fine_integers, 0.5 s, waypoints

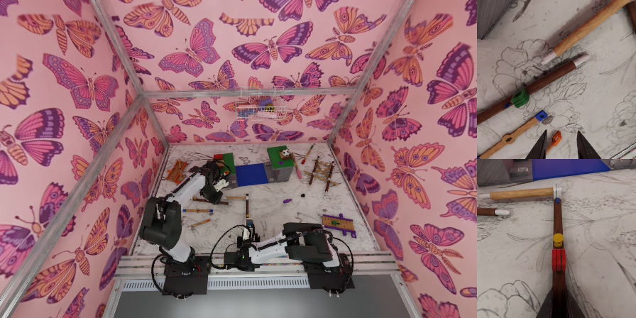R 150 34 18, 87 -2 -49, -4 -100 -4, 12. L 265 188 87, -2 -19 -98, -62 -76 16, 27. Camera -121 73 886, 64 0 -77, -2 -100 -1
14982,3410,1767,-27039,912,-15741,1214,26505,18761,8743,27863,-9808,681,2733

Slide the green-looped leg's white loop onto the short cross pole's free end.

14981,3433,1790,-27039,905,-15744,0,25625,22742,9312,30146,2275,-204,3284
